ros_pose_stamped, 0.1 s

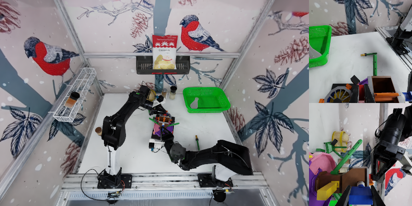R 250 14 197, 94 33 0, 0 0 100, 29. L 355 -1 240, -21 -91 -37, -98 22 1, 7. Camera -127 74 901, 65 -1 -76, -1 -100 1
right_pose: {position: {x: 0.2498, y: 0.0145, z: 0.1972}, orientation: {x: 0.411, y: 0.577, z: 0.576, w: 0.408}}
right_gripper: {position: 0.0294}
left_pose: {position: {x: 0.3554, y: -0.0015, z: 0.2400}, orientation: {x: 0.521, y: -0.643, z: 0.347, w: 0.441}}
left_gripper: {position: 0.0072}

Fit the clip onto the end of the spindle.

right_pose: {position: {x: 0.2497, y: 0.0144, z: 0.1972}, orientation: {x: 0.410, y: 0.578, z: 0.575, w: 0.408}}
right_gripper: {position: 0.0000}
left_pose: {position: {x: 0.3554, y: -0.0012, z: 0.2400}, orientation: {x: 0.521, y: -0.641, z: 0.353, w: 0.440}}
left_gripper: {position: 0.0000}
